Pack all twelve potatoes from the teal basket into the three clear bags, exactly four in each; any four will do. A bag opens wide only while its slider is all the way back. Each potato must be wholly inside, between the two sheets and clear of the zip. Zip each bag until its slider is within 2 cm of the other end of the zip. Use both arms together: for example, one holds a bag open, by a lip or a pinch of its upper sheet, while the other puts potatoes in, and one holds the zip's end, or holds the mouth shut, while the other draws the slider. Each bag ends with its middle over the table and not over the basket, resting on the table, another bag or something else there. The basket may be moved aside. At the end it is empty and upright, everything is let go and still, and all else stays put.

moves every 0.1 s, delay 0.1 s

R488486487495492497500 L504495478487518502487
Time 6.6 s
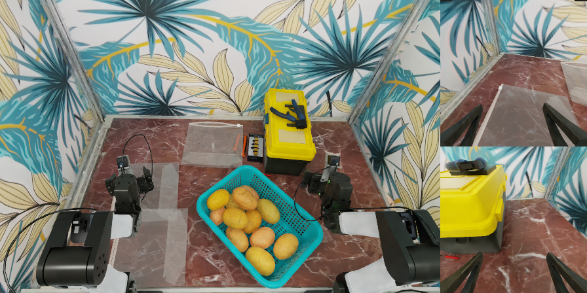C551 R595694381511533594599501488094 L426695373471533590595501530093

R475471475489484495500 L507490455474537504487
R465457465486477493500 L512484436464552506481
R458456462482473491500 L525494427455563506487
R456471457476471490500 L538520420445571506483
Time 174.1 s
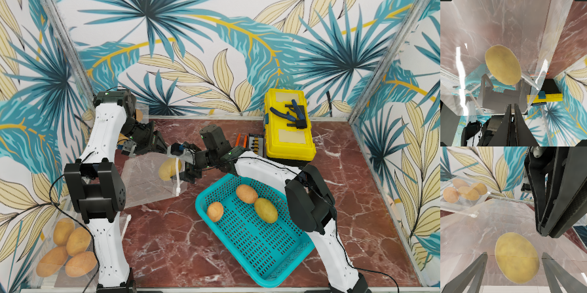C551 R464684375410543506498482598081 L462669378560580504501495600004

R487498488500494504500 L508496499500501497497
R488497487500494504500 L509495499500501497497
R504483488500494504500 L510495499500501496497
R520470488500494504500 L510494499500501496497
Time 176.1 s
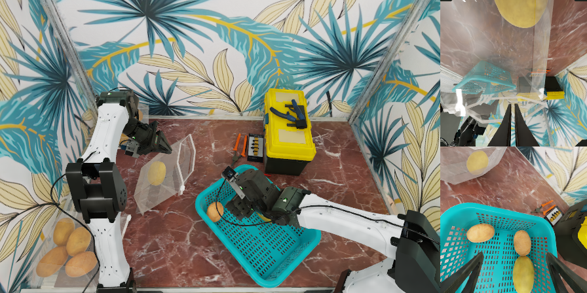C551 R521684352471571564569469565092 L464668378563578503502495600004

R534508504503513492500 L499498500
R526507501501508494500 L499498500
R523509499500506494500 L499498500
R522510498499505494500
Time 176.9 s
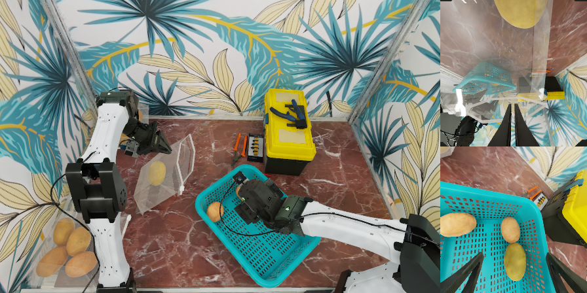C551 R531687352486569571575461553092 L464668378563578503502495600004

hold
hold
hold
hold
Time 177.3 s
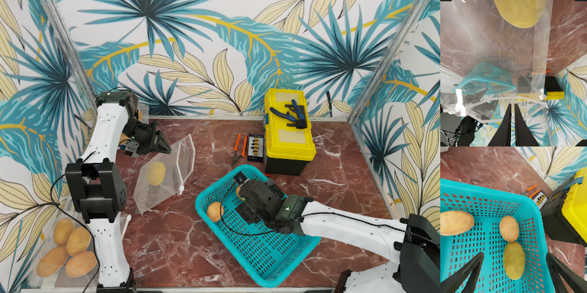C551 R531687352487570571575461553092 L464668378563578503502495600004

hold
hold
hold
hold
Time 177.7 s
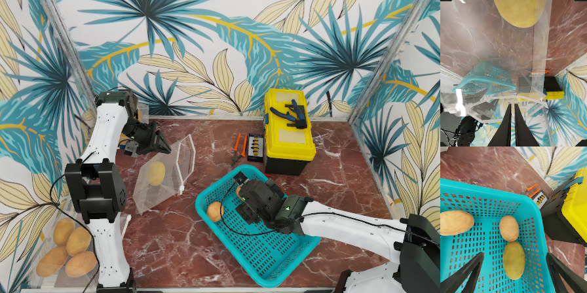C551 R532687352487570571575461553092 L464668378563578503502495600004

R498513506500500500492
R496527512500500500492
R493537517500499500485
R488543519500498500490
R485538520500498502491
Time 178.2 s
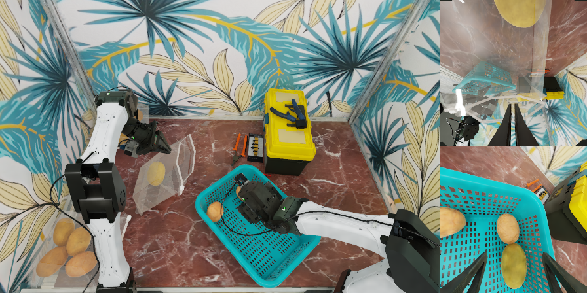C551 R533695354490570570575459551078 L464668378563578503502495600004

R483531522501497504500
R483526524501497505500
R484524525501497504500
R484524524501497504500
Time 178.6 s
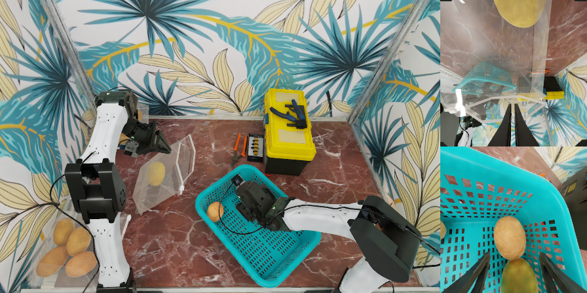C551 R532706361491571570576459551072 L464668378563578503502495600004

R483522524501496504500
R483512519501496504500
R485503514502497504500
R488498511502498504500
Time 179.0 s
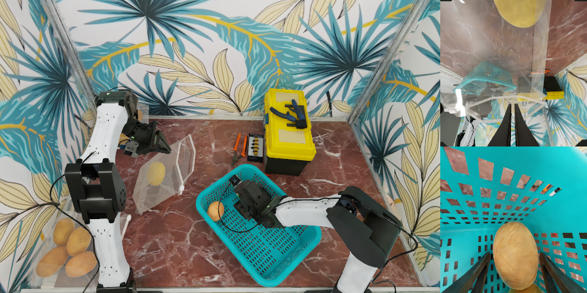C551 R531713365490571569575460552072 L464668378563578503502495600004

R489498509502498503500
R490499507501498503468
R490500506501498502468
R491500505500498502479
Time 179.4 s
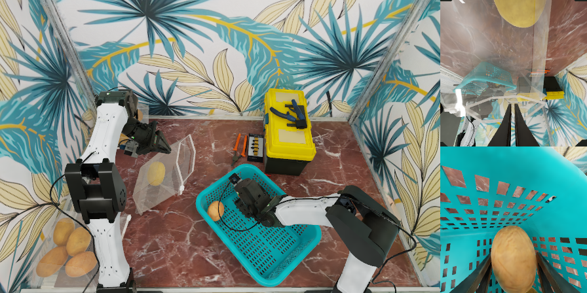C551 R530712366489570570575460552061 L464668378563578503502494600004

R492500503500499502479
R494500501500499502480
R497487493
R498474487
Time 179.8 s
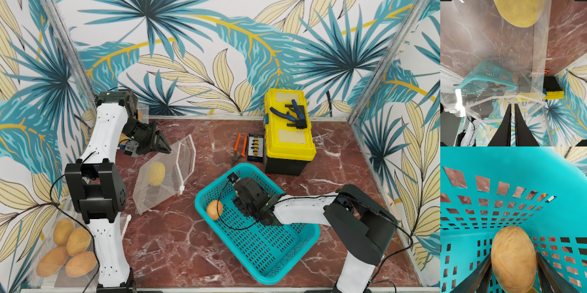C551 R529712367488570570575460553061 L464668378563578503502494600004

R501460481
R503447477
R503438474
R506436473
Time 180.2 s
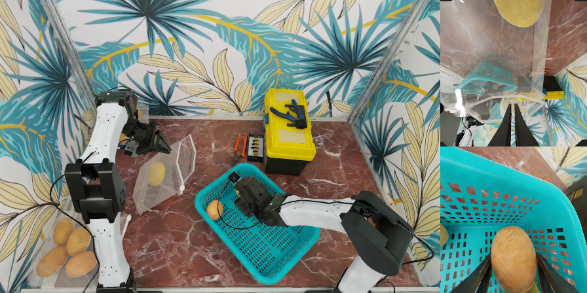C551 R529704363486571569574461555061 L464668378563578503502494600004

R510438472501503499490
R515440471501504498490
R516458479501504497490
R516476486500504496490
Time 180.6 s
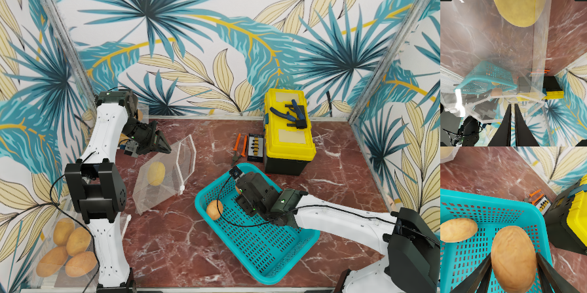C551 R527685355482570569575464556061 L464668378563578503502494600004

R515490493500504496490
R512494496501504497490
R508491499503504499490
R506489500504504500490
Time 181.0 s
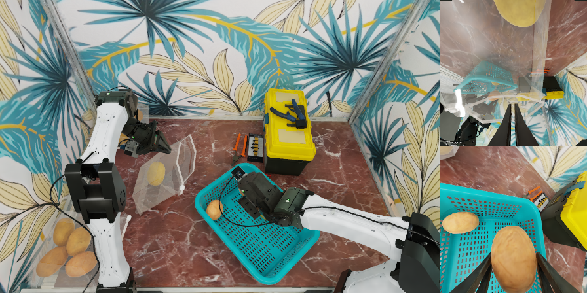C551 R530684353485572568574463556061 L464668378563578503502494600004

R504489500504503500490
R503490500503502501490
R501492501
R500495501
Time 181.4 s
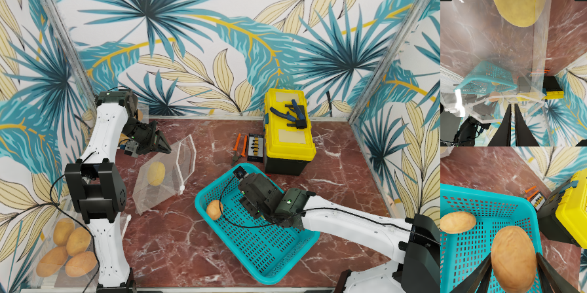C551 R531682352487571570575461553061 L464668378563578503502494600004

R499498501
hold
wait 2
R484489508496483504490
R468478515492467509490
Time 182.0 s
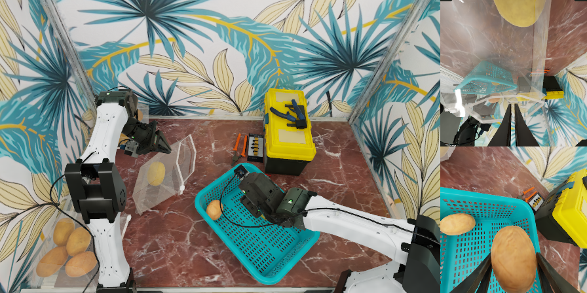C551 R531681353487570570575461553061 L464668378563578503502494600004

R453469521489453514490
R443467523489445516490
R431476519496439517490
R425485513503436518490
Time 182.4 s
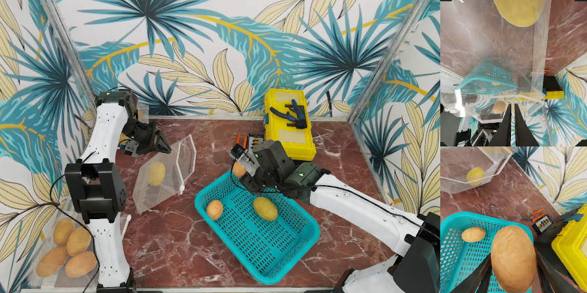C551 R521668364457569557559473577061 L464668378563578503502494600004

R424488510508435522490
R422479514513436526490
R424478515515444528490
R430482510514450527490
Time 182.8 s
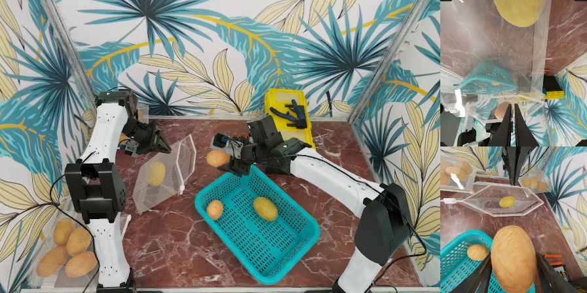C551 R501666373423558527516476596061 L464668378563578503502494600004

R440501498509464520490
R449518492505475513490
R457528486502484509490
R458529484501488507490
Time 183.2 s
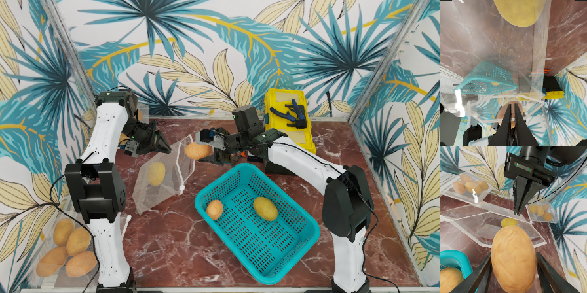C551 R485667377411545509494468594061 L464668378563578503502494600004

R460527487501491506490
R463529490500493505490
R462534490499494504490
R460535489499494504490
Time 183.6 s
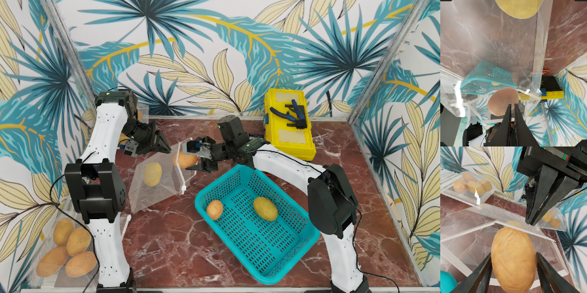C551 R474675374410542505489466593061 L464668378563578503502494600004

R462534490499496504490
R464533493499497504490
R475524496499498503490
R485515497499497503490
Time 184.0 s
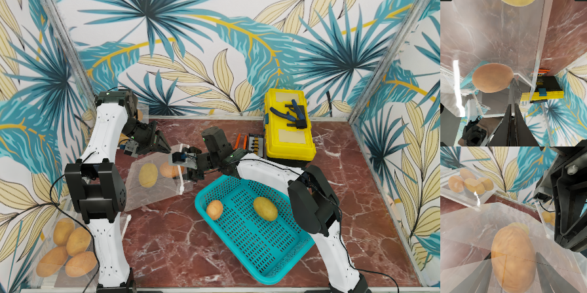C551 R464685372409542504488466593061 L464668378562578503502494600004

R490507493499496503490
R491503492499495504490
R491504492499495504514 L502499501
R491504492499495504514
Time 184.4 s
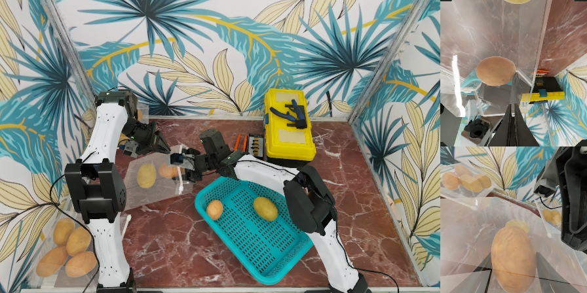C551 R463686373410542505490466593061 L463668378562578503502494600004

R492504491499495503512
R494509490497495501500 L501499503
R496510489497495500500 L501499503
R498509490497496499500 L503498502
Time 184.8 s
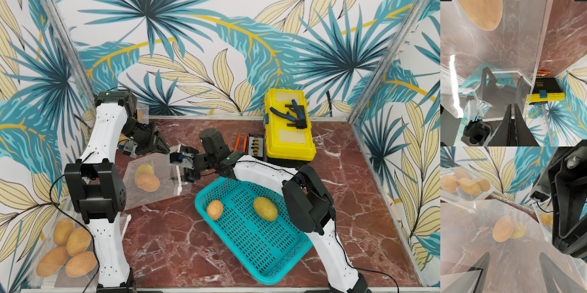C551 R461685374408538505490463593073 L463668377561579503502495600004

R515494492497497498500 L503498502
R533480496497498498500 L504498502
R548467498497499497500 L504498502
R560453501 L502499502
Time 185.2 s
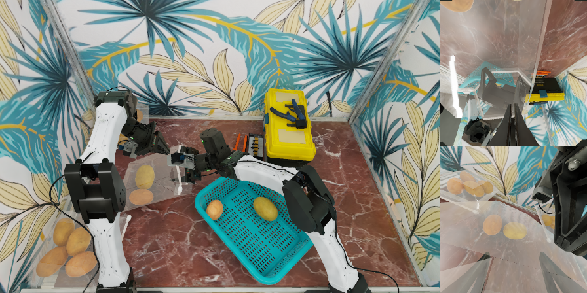C551 R463684372407538501487465593073 L463668377562578502502496600004

R567450502
R570458499500503497500 L498502498
R576486491502514491510 L497503496498501503497
R577506483504523486510 L496504496498501503497
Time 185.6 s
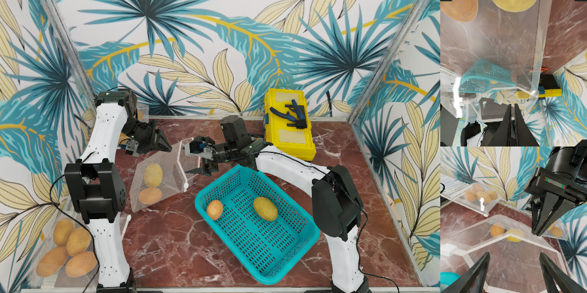C551 R478668370407536500486465593075 L464667379565576505500493600004

R580520477507532483514 L496503496498501503497
R577519480512536483509 L496503496498501503497
R578517483514541482507 L497504497498501503497
R580515487515544481500 L497504497
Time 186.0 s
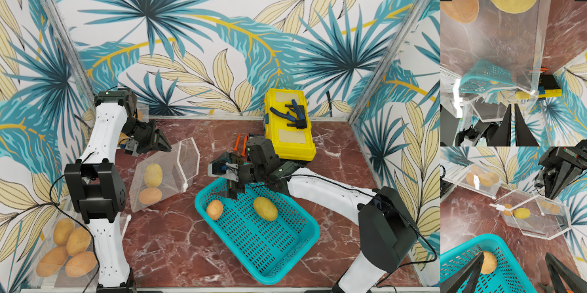C551 R499675356415549519500465594091 L464667379564577505501493600004

R584514489516547480500 L498504498
R589515488516550480500 L499504498
R591519489514548480500 L499503499
R593523488512546481500 L500503499
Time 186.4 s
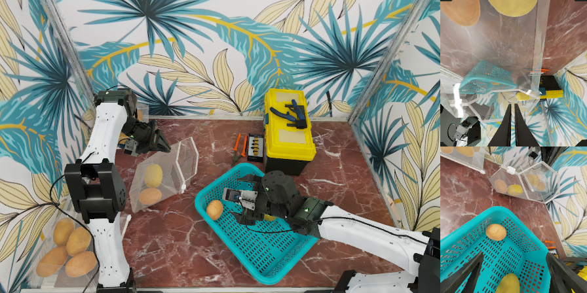C551 R517678343434556550523451584093 L464667378563578504502493600004

R593527489510543481500 L500503499
R592529486509540482500 L500502499
R573521495507532485500 L500502499
R555513504506524489500
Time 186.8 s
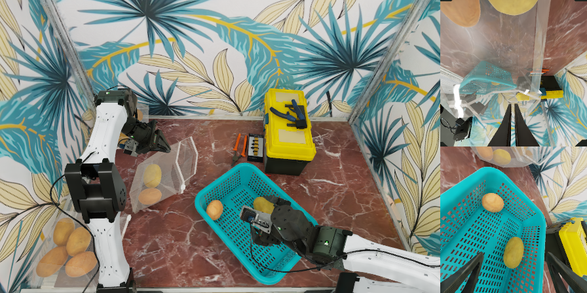C551 R534685334458558570538442572093 L463667378563578504502494600004

R540506511506518491500
R532505510505513493500
R529504508504511493500
R527504507504510493500
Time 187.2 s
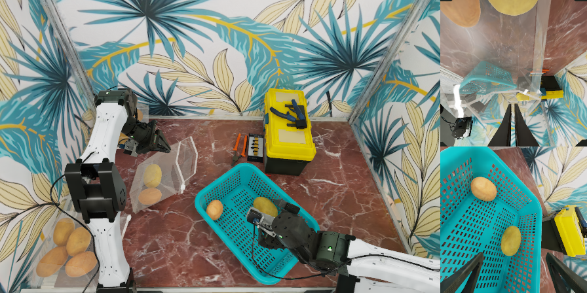C551 R540686334468558574543439567093 L463667378563578504502494600004

R523502506504508494500
R517501506503507496500
R511500505502505497500
R505499503501503499500
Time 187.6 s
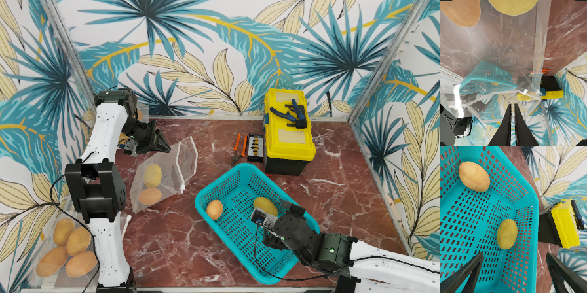C551 R545687335475558578544435562093 L463667378563578503502494600004

R501499501
hold
hold
hold
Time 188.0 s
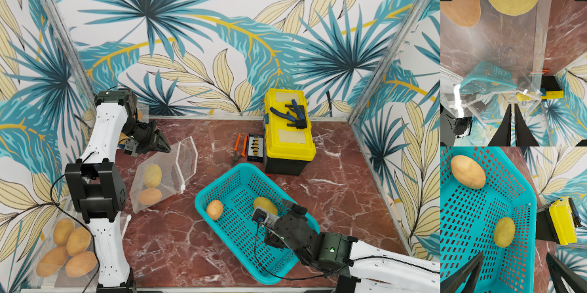C551 R546687336477557579545434561093 L463667378563578503502494600004

R497513507499501502490 L500496499501498498497
R496527513497503502490 L500491500501498495497
R494537517496504504484 L500486500502497493497
R488538517496503506489 L501479500504497492497
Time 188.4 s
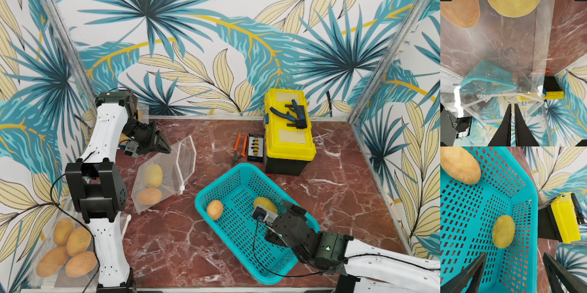C551 R548693339482559579546435560081 L464668378564577503502495600004

R484530519498502509490 L501476500505496490497
R481521522501501511495 L500472499506495489497
R480516525502499510500 L500474499506496491497
R480514526502498509500 L500475499506497494497
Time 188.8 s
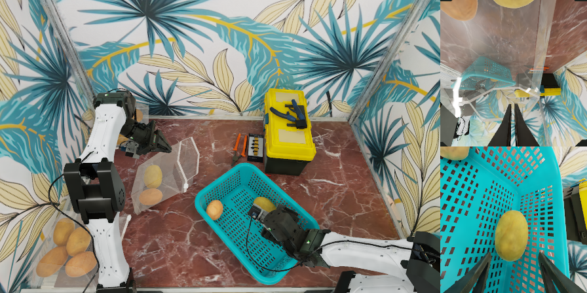C551 R548706344487563576550438560069 L464667378568573504499495600004

R480512527503496508500 L501477500506498495497
R480510527503495507500 L501478500506499496497
R481502520503495506500 L501478500506499496497
R484497512503495505500 L501478500506499496497
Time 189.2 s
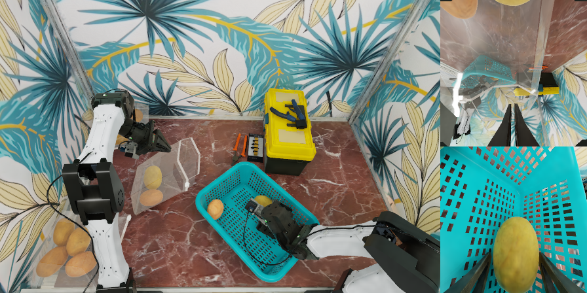C551 R546712352486562577553439559069 L464666378569572505497495600004

R487498503501494502500 L501479500506499496497
R489498502500495502500 L501481500506499497497
R490499502500496502472 L502485501505500497497
R490499501500496502472 L502490502505501498497
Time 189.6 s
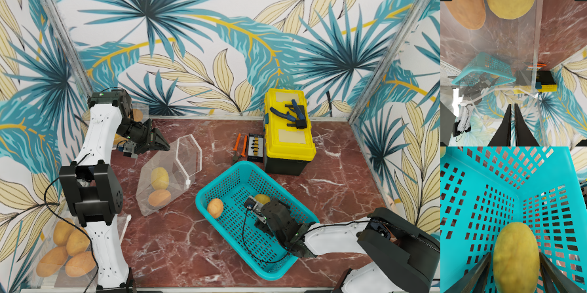C551 R545712353485561578554439558066 L464663378570571507495495600004

R491500500500496502477 L501494504505501499497
R492500500499497501477 L500497504504501500497
R494500500499497501477 L499497504504501500497
R497487492 L499498504504501501497
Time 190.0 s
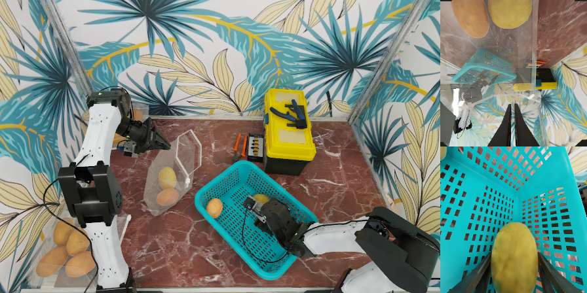C551 R544711354483560578553439559064 L464661377572569508495494600004

R502474485 L499499503503501501497
R506462479 L499500503
R507454477 L499500502
R508465483502504500490
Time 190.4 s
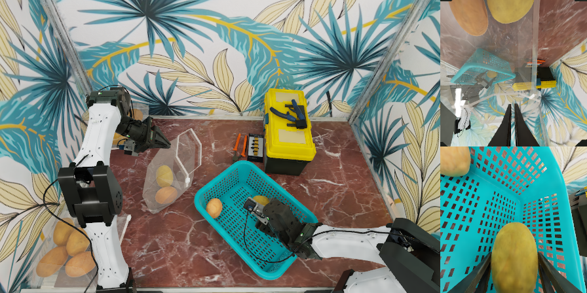C551 R542705349478562575551441563064 L464661378572569509496491600004

R512468484501506498490 L499502500
R515470484501507497490 L499503500
R515465484502507498490 L499503500
R514468491504507499490 L499503500
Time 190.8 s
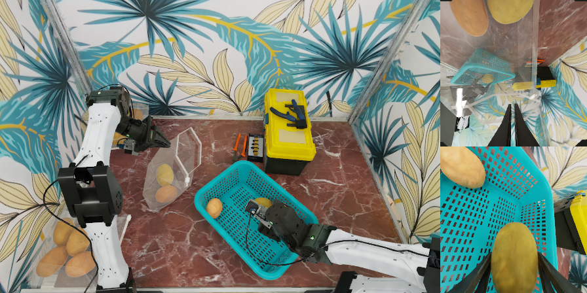C551 R542696342476563574550443565064 L464660378572569510496490599004

R514472493504507499490 L499503500
R515478494503507498490 L499503500
R513476494504506499490 L499503500
R511474496505507500490 L499503500
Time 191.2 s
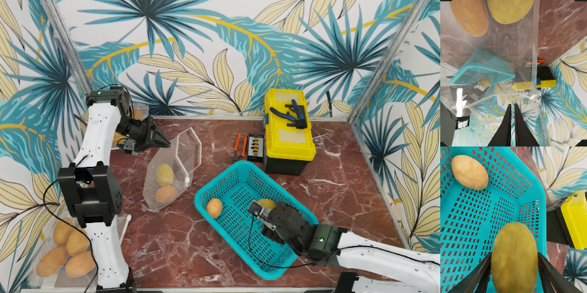C551 R544691339477564573549443566064 L464660378572569510496490599004

R510475498506507500490 L499503500
R509477499506506500490 L499503500
R510478500506506501490 L499502500
R510477501506506501490 L500502500
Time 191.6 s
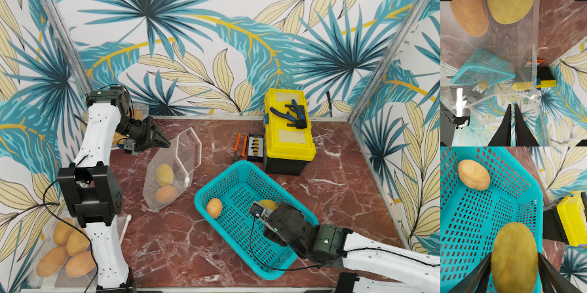C551 R544688336478565573549443566064 L464660378572569510496490599004

R509476501506506502490 L500502500
R508477502506506502490 L500502500
R507481503506506502490 L500502500
R507483505506506501490 L500502500
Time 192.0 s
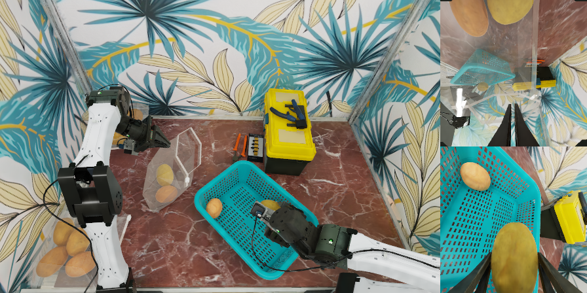C551 R545685335478565572549443566064 L464660378571569510496490599004

R507484505507506501490
R506484506507506502490
R506484506507506502490
R506485506506505502490
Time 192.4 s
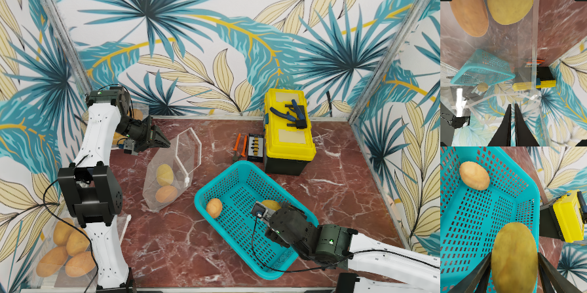C551 R545685335479565573549442565064 L464660378571570510496490599004

R504488505505504502490
R503494503503502500490
R502499501
hold
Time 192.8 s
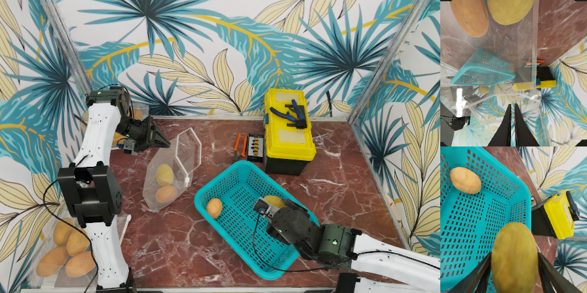C551 R546681336481561577553440560064 L464661378571570510496490599004

hold
hold
R481488512489496509490
R462474525478492518490
